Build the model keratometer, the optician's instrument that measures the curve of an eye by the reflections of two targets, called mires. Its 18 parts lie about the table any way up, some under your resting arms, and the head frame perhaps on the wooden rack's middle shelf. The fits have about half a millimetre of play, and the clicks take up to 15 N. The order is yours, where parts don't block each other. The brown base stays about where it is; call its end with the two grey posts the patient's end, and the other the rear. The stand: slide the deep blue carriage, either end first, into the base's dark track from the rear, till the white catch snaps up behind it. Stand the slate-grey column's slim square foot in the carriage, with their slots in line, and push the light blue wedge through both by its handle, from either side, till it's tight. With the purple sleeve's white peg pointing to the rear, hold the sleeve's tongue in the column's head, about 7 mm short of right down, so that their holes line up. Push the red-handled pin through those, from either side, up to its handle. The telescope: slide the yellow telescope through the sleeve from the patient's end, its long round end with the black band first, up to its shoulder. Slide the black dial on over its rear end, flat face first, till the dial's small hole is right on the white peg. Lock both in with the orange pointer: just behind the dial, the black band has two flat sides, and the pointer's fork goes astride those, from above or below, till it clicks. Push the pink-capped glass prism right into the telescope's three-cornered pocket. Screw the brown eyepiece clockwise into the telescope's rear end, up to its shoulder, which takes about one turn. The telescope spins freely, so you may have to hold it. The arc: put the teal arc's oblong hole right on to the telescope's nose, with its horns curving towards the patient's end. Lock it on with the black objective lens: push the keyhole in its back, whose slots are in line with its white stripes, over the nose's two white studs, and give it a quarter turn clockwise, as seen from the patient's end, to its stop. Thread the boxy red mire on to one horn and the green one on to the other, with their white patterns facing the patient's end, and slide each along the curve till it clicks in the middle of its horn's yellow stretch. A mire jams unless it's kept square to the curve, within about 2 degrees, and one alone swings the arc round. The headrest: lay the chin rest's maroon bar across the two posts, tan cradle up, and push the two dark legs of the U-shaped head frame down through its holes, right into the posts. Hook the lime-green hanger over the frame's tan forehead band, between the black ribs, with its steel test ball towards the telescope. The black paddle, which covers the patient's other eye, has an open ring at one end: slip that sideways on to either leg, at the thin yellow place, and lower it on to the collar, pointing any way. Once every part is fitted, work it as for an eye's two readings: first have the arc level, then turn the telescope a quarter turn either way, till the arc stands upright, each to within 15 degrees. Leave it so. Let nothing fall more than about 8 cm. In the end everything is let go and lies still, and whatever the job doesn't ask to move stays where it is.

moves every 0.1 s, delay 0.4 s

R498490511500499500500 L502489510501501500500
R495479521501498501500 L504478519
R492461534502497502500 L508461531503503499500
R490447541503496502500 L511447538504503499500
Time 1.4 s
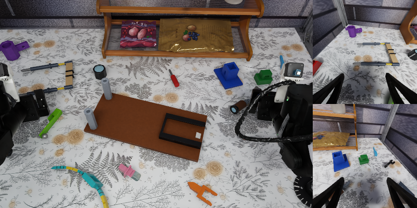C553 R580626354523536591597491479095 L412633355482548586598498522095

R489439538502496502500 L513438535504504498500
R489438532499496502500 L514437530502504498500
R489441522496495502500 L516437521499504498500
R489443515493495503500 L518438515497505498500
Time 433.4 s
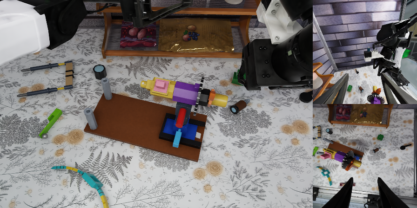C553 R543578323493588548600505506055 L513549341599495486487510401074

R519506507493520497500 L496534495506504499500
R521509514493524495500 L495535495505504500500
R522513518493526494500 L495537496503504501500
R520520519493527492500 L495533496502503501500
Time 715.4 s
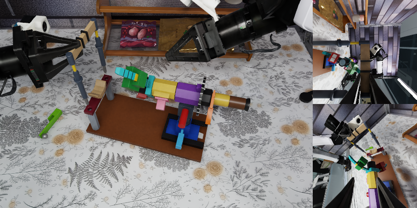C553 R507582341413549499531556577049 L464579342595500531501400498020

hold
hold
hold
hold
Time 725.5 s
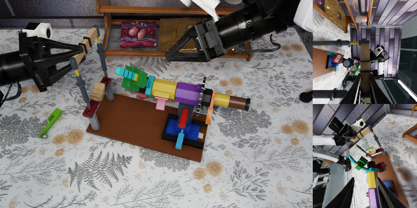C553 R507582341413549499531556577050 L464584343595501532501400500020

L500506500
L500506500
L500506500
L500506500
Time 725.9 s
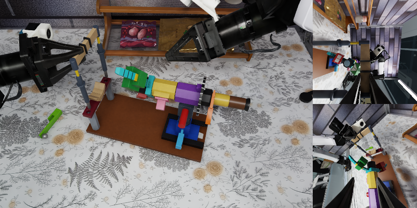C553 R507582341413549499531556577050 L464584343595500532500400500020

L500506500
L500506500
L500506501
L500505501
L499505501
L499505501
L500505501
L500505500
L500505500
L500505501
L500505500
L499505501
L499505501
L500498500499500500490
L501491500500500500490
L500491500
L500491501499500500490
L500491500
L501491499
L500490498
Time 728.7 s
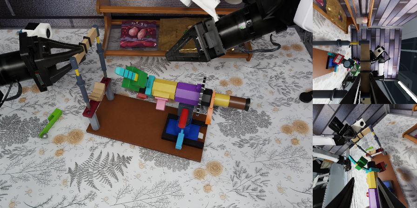C553 R507582341413549499531556577050 L464584344594501533501400501020

L500494499503501500490
L500494499504500501490
L500494500505500501490
L500495501505500501490
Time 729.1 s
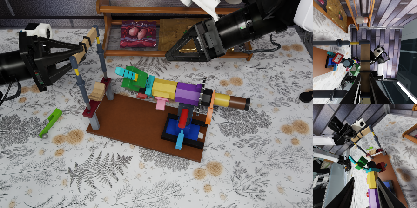C553 R507582341413549499531556577050 L464584344594501533500400503020

L500497501504500501490
L500499501503500501490
hold
hold
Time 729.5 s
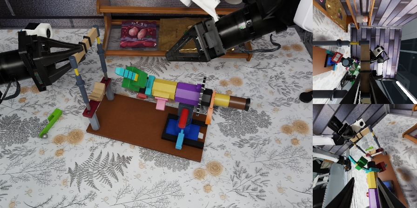C553 R507582341413549499531556577050 L464583343595501532500400504020

hold
hold
hold
hold
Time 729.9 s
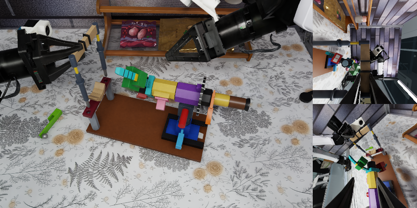C553 R507582341413549499531556577050 L464582343595501532501400501020

L499502497
L498504495
L498505494
L498505495
L498507496
L498508496
L498508497
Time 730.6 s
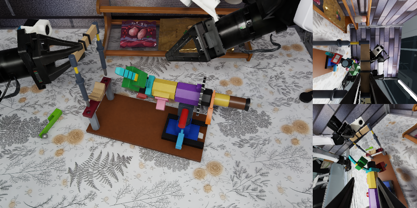C553 R507582341413549499531556577050 L464582343595501532501400500020

L498508497
L498508497
L499507497
L499504498
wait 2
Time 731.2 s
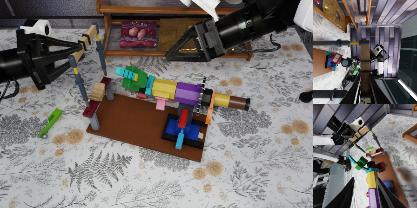C553 R507582341413549499531556577050 L464583343595501531501400500020

hold
L500501500
L500502500
L500502500
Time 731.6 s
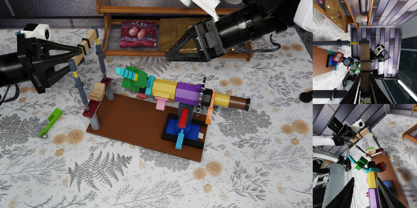C553 R507582341413549499531556577050 L463584342595501532501400501020

L500503500
L500504501
L500505502
L500507504499499499490
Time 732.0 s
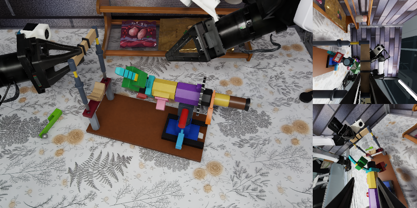C553 R507582341413549499531556577050 L463584342595501532501400500020

L500507504
L500507505
L500506505
L500506505
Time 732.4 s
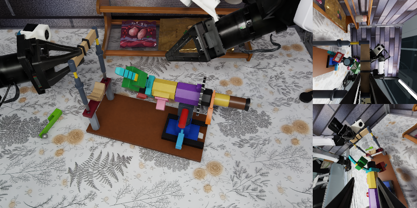C553 R507582341413549499531556577050 L463584342595501532501400499020

L500506505497499500490
L500506505497499500490
L500506504497499500490
L500505504497499500490
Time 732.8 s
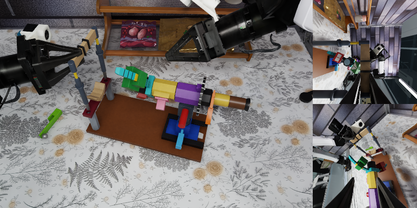C553 R507582341413549499531556577050 L463584342595500532501400498020

L500505503497499500490
L500505503
L500505503
L500505502
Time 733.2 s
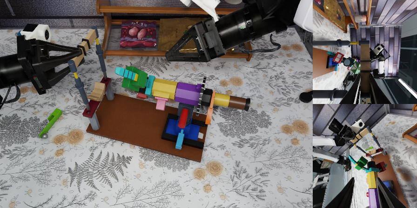C553 R507582341413549499531556577050 L463584342595500532500400498020

L500505502
L500505501
L499505501
L499505501
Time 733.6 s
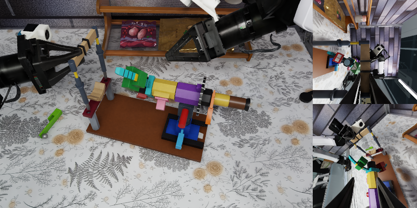C553 R507582341413549499531556577050 L463584342595500532500400499020

L499505501
L500505501
L500505501
L500505501
L500505501
L499505501
L499505501
L499505501
L500505501
L500498500499500500490
L500491500500500500490
L501491499
L503491497500501501490
L502491496
L501491496
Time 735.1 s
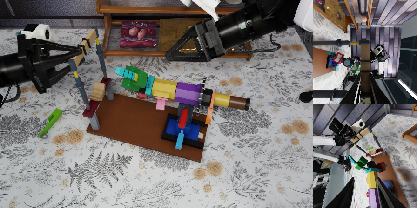C553 R507582341413549499531556577050 L463584343595500532500400500020

L501491496
L501491496
L500491496
L500491497
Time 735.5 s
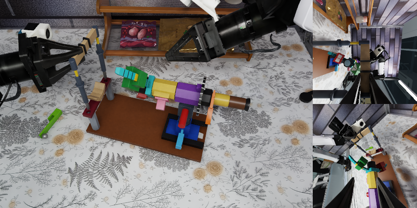C553 R507582341413549499531556577050 L464584343595501532501400500020

L500492497
L501493497
L501493498
L501493498504501499490
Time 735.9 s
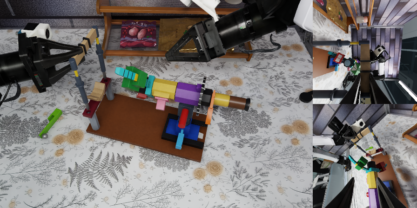C553 R507582341413549499531556577050 L464584343595502533502400501020

L500492498506501500490
L500492498506501500490
L500494498505501500490
L501495498505501500490
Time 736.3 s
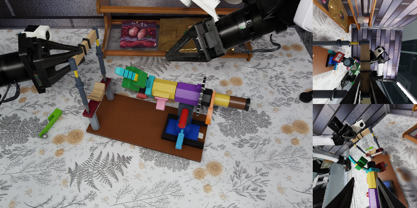C553 R507582341413549499531556577050 L464584343594503533501400505020

L501497499503501500490
hold
hold
hold
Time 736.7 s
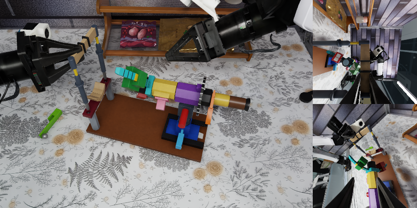C553 R507582341413549499531556577050 L464583343595501533500400502020

hold
hold
hold
hold
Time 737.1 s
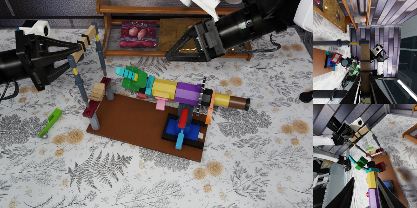C553 R507582341413549499531556577050 L464582342595500532501400500020

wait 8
L500504499
L500506499
L500506498
L500507499
L500507499
L500507499
L500507499
L500507499
L500507499
L500505500
L500502500
hold
L500500500
L500501500
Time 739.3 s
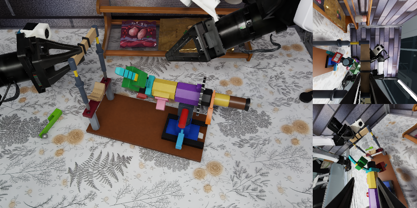C553 R507582341413549499531556577050 L464584342595501532500400500020

hold
L500502500
L500503500
L500504501
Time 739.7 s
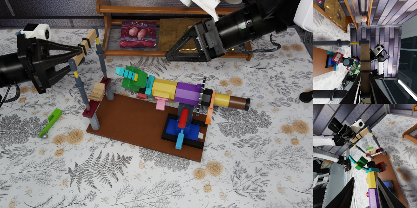C553 R507582341413549499531556577050 L464584342595501532500400500020

L500505502
L500505503
L500504502
L500503501
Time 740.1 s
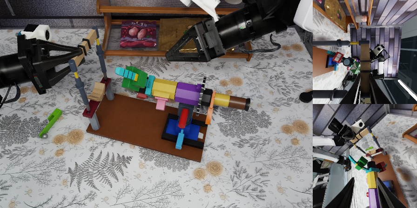C553 R507582341413549499531556577050 L464584342595501532500400500020

hold
hold
hold
hold
